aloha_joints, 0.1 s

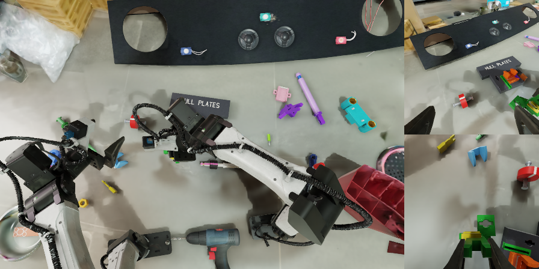R joints 41 100 78 -43 -21 -43, 270 86 148, 6 53 -85, 100 -4 5, 27. L joints 29 68 48 -24 59 42, 321 245 242, 75 -57 -35, -62 -78 -5, 94. Camera 87 17 829, 30 -5 -95, -15 -99 0
[0.514, 1.181, 0.843, -0.416, 1.033, 0.734, 1.00, 0.719, 1.738, 1.362, -0.758, -0.362, -0.748, 0.28]

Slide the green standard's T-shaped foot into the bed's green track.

[0.445, 1.339, 0.936, -0.616, 1.152, 0.981, 1.00, 0.597, 1.644, 1.071, -0.382, -0.442, -0.570, 0.00]
